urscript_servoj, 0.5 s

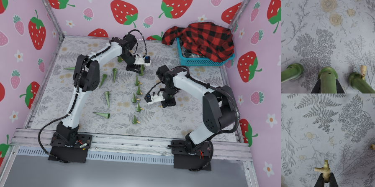R joints 31 90 60 -63 -7 -69, 203 -162 71, -12 7 -99, 98 17 -11, 7. L joints -28 140 125 -60 30 64, 429 -16 65, -5 -53 -85, -100 10 -1, 18. Camera -186 -38 876, 49 1 -87, 6 -100 2
servoj([0.5363, 1.5659, 1.0427, -1.1082, -0.1161, -1.2091]) # right
rq_move(235) # right
servoj([-0.4852, 2.4446, 2.1760, -1.0490, 0.5160, 1.1154]) # left
rq_move(206) # left

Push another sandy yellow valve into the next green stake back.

servoj([0.4463, 1.6250, 1.1410, -1.2185, -0.2480, -0.9812]) # right
rq_move(255) # right
servoj([-0.5388, 2.1399, 1.8673, -0.8950, 0.5282, 1.1620]) # left
rq_move(255) # left
